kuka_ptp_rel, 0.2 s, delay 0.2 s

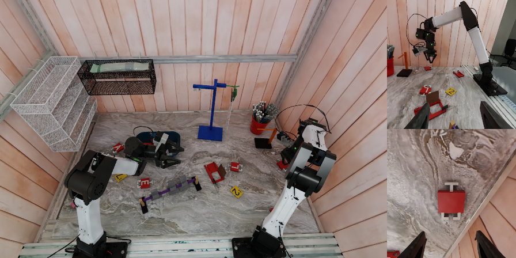R joints -33 122 100 -67 0 -56, 350 -530 74, 2 -1 -100, 40 -92 2, 61. L joints -23 116 54 81 79 -27, 310 -6 211, -21 -98 6, -96 22 16, 62. Camera -114 -51 893, 64 -2 -77, -3 -100 0

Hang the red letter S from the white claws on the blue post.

R: PTP_REL {A1 -0.02, A2 0.06, A3 -0.06, A4 0.04, A5 0.01, A6 -0.01}
R: GRIP(62.0)
L: GRIP(62.3)
